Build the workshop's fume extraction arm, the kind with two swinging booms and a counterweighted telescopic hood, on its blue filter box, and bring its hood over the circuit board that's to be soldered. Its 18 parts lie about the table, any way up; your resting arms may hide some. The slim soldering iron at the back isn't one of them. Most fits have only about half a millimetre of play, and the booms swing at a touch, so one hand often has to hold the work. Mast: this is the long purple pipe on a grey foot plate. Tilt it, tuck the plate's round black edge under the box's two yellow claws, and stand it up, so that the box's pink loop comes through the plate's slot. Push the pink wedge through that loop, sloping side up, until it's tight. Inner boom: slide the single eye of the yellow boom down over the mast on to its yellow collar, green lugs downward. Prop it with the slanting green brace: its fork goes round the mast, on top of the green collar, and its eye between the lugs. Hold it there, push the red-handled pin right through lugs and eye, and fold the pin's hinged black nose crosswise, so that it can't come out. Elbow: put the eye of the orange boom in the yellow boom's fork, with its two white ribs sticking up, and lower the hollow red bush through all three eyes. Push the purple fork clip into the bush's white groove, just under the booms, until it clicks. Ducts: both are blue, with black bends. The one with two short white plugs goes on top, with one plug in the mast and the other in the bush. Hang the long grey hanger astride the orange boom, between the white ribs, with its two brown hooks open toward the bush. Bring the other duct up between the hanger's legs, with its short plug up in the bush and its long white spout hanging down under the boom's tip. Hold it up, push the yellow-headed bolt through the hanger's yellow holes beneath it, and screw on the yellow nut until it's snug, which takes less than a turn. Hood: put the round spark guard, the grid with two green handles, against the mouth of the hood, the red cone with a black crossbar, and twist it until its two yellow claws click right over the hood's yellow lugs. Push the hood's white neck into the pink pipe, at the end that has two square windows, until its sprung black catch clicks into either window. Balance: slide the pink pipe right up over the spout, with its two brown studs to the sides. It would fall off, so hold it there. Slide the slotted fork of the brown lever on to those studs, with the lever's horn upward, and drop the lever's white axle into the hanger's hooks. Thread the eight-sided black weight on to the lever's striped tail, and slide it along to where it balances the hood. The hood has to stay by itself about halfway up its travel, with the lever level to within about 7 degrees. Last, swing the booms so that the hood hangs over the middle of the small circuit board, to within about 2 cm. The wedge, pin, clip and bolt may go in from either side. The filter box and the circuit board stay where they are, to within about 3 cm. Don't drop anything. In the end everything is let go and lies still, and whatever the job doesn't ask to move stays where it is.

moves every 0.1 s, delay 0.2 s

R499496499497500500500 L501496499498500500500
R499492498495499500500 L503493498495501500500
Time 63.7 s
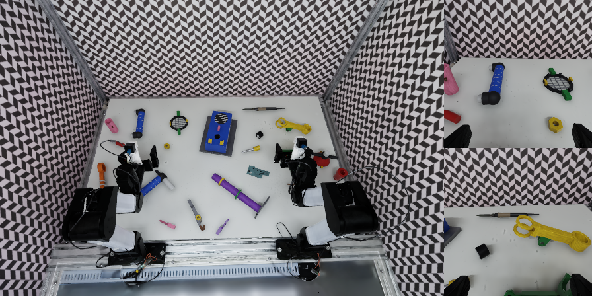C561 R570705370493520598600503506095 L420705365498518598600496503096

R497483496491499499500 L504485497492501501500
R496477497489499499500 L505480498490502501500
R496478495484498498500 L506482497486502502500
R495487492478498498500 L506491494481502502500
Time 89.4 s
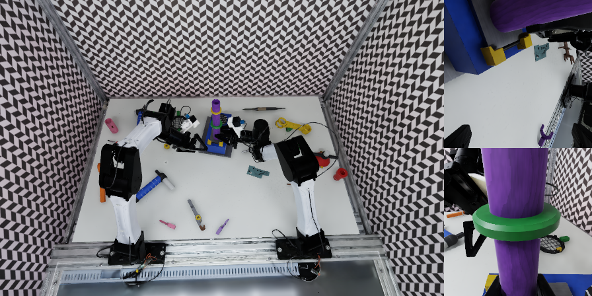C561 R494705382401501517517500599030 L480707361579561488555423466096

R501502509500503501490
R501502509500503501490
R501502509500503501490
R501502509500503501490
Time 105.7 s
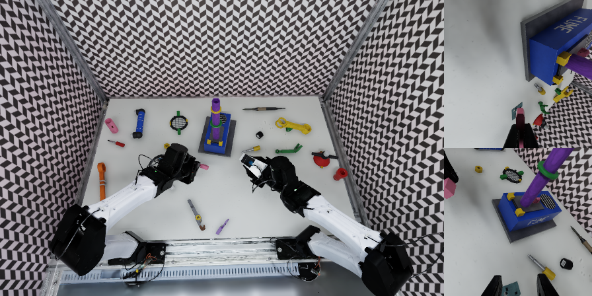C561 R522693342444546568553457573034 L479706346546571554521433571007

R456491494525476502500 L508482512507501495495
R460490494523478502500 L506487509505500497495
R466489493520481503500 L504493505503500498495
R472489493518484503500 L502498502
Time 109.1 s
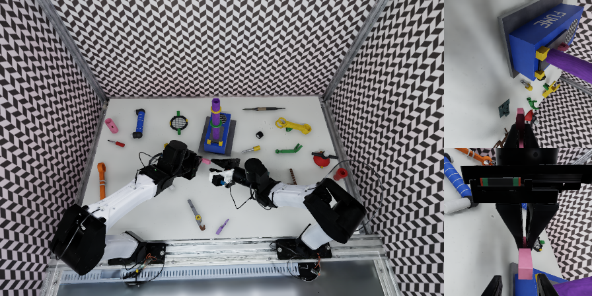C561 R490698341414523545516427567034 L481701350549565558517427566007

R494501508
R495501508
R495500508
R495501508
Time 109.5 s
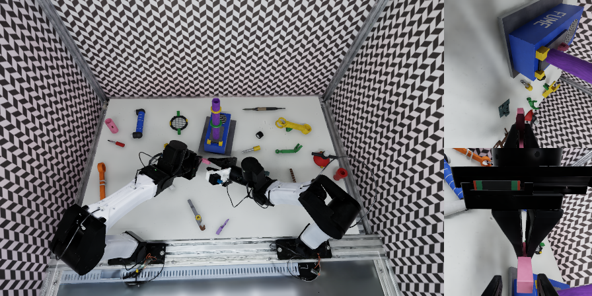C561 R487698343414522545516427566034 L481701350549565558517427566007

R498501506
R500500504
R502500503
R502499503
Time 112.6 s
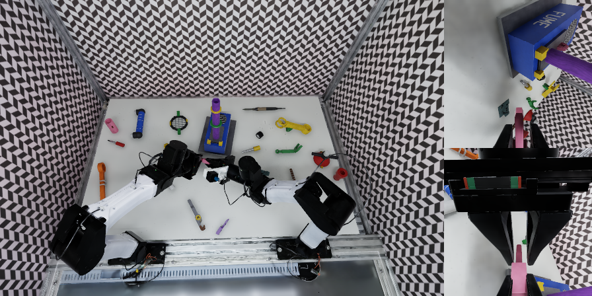C561 R486699345415522548518427566013 L481701350549564559517427566019

L495495495
L494492493
L493488491
L492488491
L491489491
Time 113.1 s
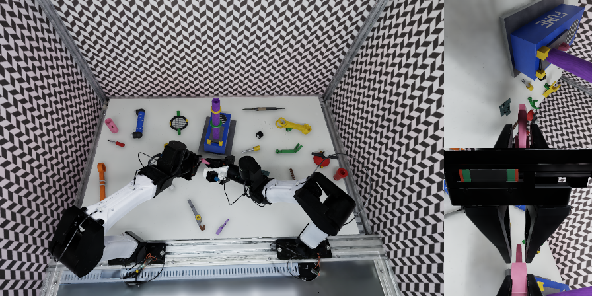C561 R486699345415522548518427566014 L480700349549565558517427566019

L493494493
L494497496
L496499497
L497499498
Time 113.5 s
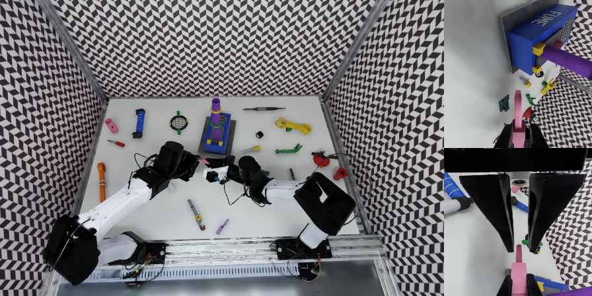C561 R486699345415522548518427566014 L479697347549564559517427566019

L498498499
L498498499
L498498499
L499498499
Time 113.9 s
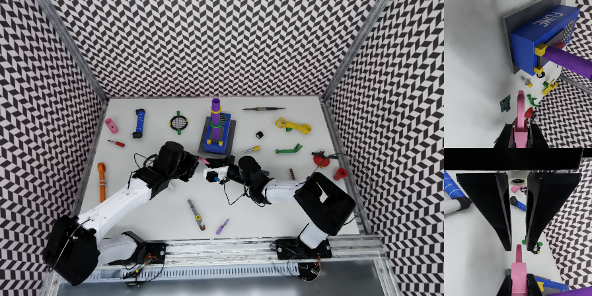C561 R486699345415522548518427566014 L478698346549565558517427567019

hold
L499502499
L499502499
hold
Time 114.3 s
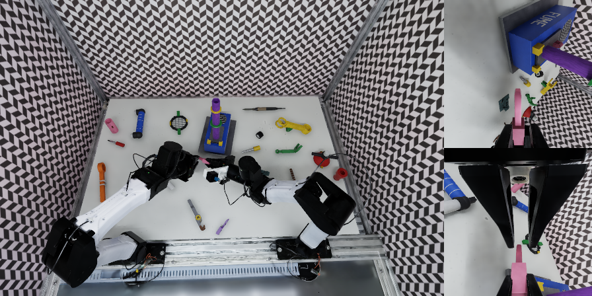C561 R486699345415522548518427566014 L478697346549564559517427566019

hold
hold
hold
R514497504497499502490 L493497500501503504540
R528494509495498504490 L486495500502506508540
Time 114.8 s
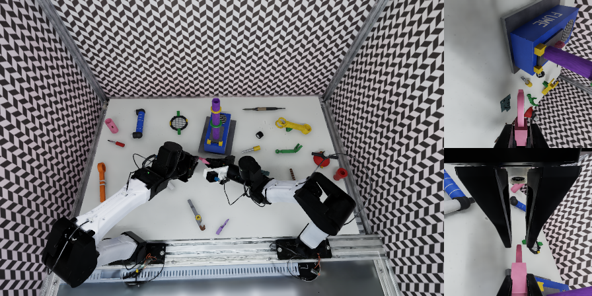C561 R486699345415522548518427566014 L478697346549565558517427566019

R528493509495498504490 L486494500502506508523
R531488509495497505490 L486489500503508509500
R531486506493495506490 L486485501503510510500
R536489506491494506490 L482483502504511512500
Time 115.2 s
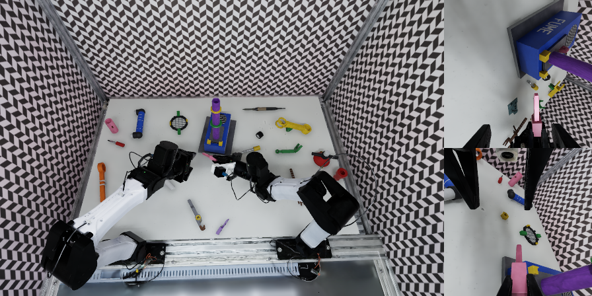C561 R493699349415522548520429568014 L473698345547568556524429566059

R530492504491495505490 L486485501503509510500
R528495503490493505490 L486488498502510511500
R529496504488492506490 L484489498502510512500
R534495508487492507490 L481487499503511513500
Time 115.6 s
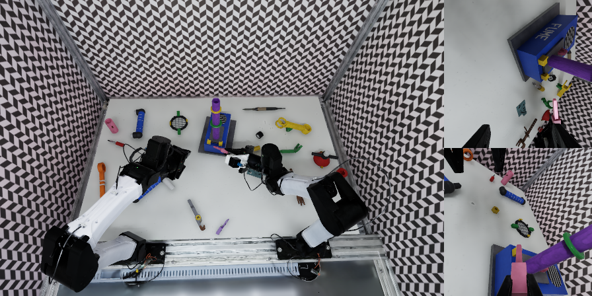C561 R504696355414520546523434571014 L468695346544572554537431562060

R527493508489493506490 L485487500503509510500
R523493510489491508490 L484487499503510511500
R524497513486491509490 L482487499503511512500
R529501517483491510490 L479485500503511513500
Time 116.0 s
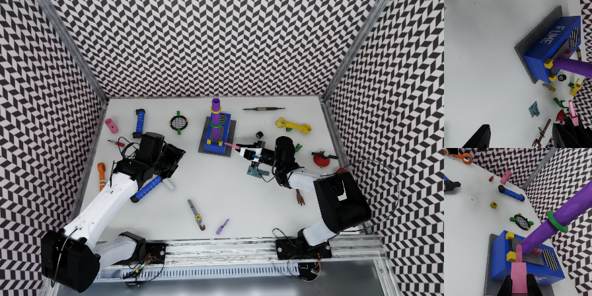C561 R515695360411519542524441577014 L462693345540576551549435558060

R523499512486493508490 L485487500502509510500
R518501514485491510490 L483488499502511512500
R516504519482490512490 L478488498502513515500
R514506520483491511490 L478488500502512514500
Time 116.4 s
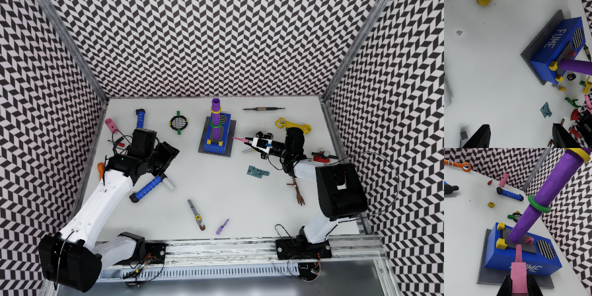C561 R524696367409517537525452584014 L456690345535579550561440552060

R509510524482492512490 L476488500502513516500
R499511524482491513490 L474490499502514517500
R496509523484492512490 L476492500501512516500
R489512522484493511490 L476493500501512516500
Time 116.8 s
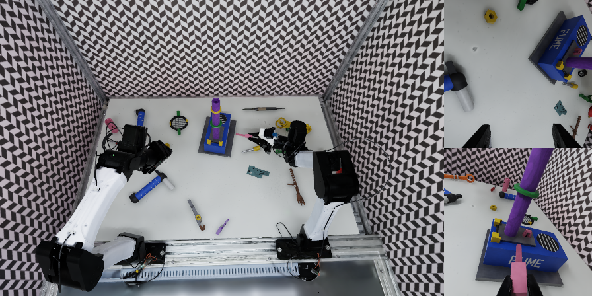C561 R528699374406513530524466591014 L450687344531582548572446544060

R482510521486493511490 L476493500501512517500
R478510523487494510490 L474492501501511517500
R477511519488494509490 L469489502502513520500
R480508515489496508490 L465488502502514522500
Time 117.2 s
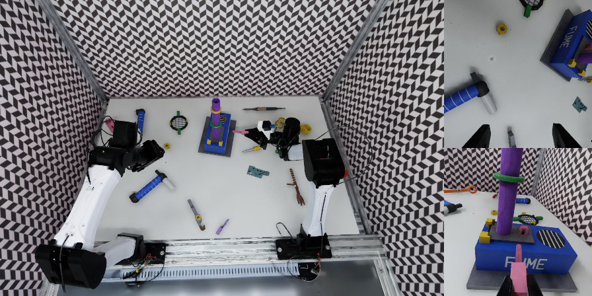C561 R524707384403507522521485597014 L441684343524585546584458533060

R485503513492497506490 L463488502502515523500
R489502510494498505490 L466489501501514521500
R491500508495499504490 L471491501501513519500
R494500506496499503490 L481494501500510514500
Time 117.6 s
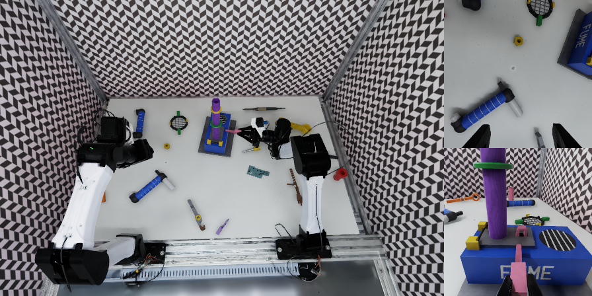C561 R518712388402502518517496598014 L431680343514587547594473522060

R494499505497500501490 L485495502500508512500
R494499505 L486494503500506510500
R493499505 L485493504501505509500
R493499505 L485493504501504509500
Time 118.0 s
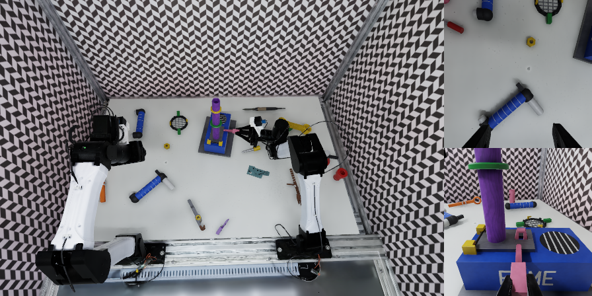C561 R516712388401500516516499599014 L425679341508588546598485512060

R494500506 L487494504501504508500
R495501507 L488493504501504508500
R495501508497501500490 L488492505501504507500
R496502507497501500490 L489492505501503506500
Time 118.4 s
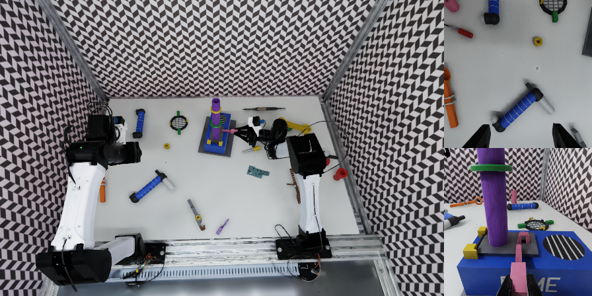C561 R514712388401500515515498599014 L422678341504589546599491507060

R497503507496502500490 L492494505501502505500
R498505506496502500490 L495496505500501504500
R499505506496502500490 L497497505
R499505505496502500490 L497497505
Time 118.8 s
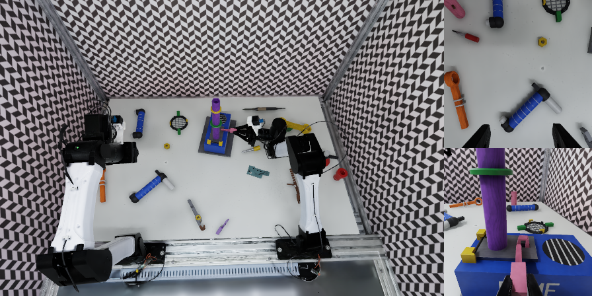C561 R513711389401499515515497599014 L420677341502588547600496503060

R499504505496502500490 L497497505
R499503505496501500490 L498497504
R499502504497501500490 L499498502
R499501502
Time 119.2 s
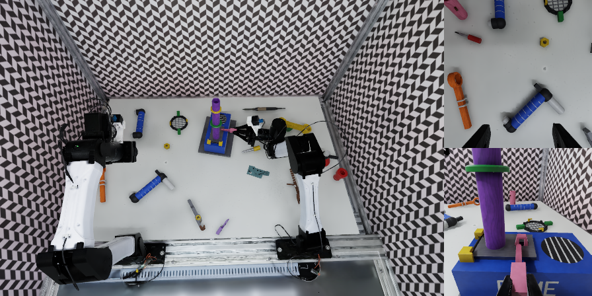C561 R513712389401500516516498599014 L419676342500589546600498503060

hold
hold
hold
hold
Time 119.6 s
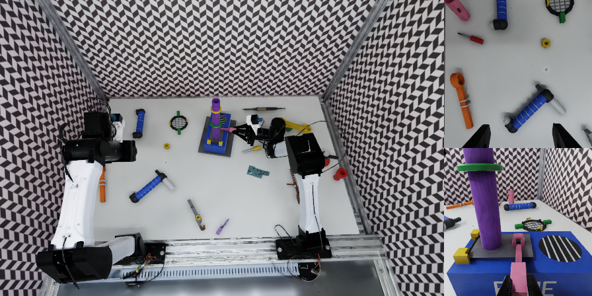C561 R513712390401500517517500599014 L418676342499589546600499503060

hold
R499501499
R497501500
R496501500
R495502501
R496502501
R498501502
R500500502
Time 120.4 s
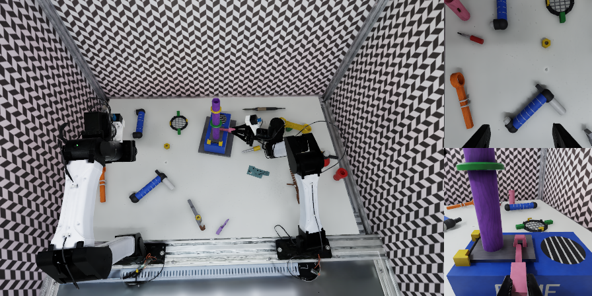C561 R511712390401500516516501599014 L418676342499589546600499503060

R500500502
R498500503
R496500503
R494500503
R493500502
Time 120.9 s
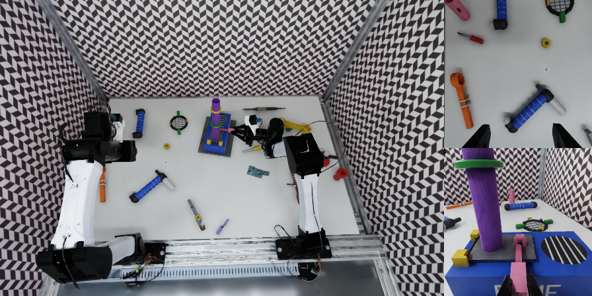C561 R511713390401500516516501599014 L418676342499589546600499503060

R495500502
R498500501
hold
hold
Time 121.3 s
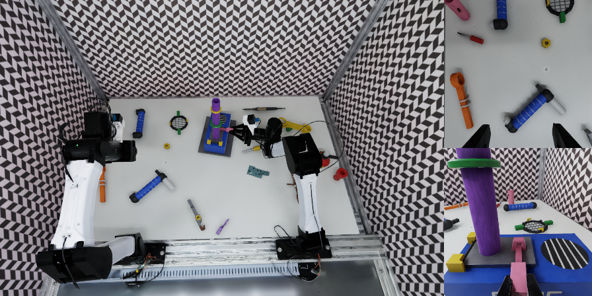C561 R509713390401500517517501599014 L418676342499589546600499503060

hold
R495500501
R491501502
R491501502
R491501502
R492501502
